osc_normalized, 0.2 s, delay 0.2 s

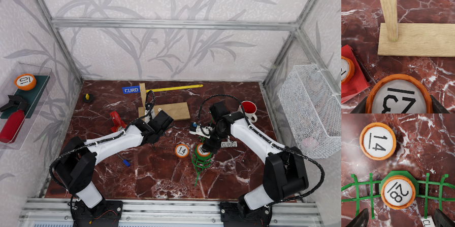R 274 -155 106, 10 29 -95, 95 -31 1, 83. L 337 100 133, 66 13 -74, 18 -98 -1, 68. Camera -146 6 945, 57 0 -82, 2 -100 1

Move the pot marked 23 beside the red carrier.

[0.000, 0.000, 0.000, 0.000, 0.000, 0.000, -0.75, 0.005, -0.001, -0.115, 0.007, -0.004, 0.002, -0.20]
